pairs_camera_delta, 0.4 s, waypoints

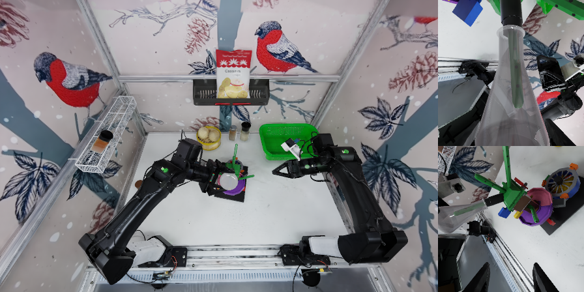R 232 102 699, -82 25 51, 55 8 83, 46. L 30 124 637, 87 29 41, 39 -90 -19, 66. Camera 901, 1 -65 -76

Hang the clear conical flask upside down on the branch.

R: position x=+1 y=+1 z=+0 rotation rx=+0.6 ry=+0.0 rz=+0.5 grip=-1 | L: position x=+2 y=+5 z=-1 rotation rx=+3.6 ry=+0.6 rz=+0.0 grip=-42
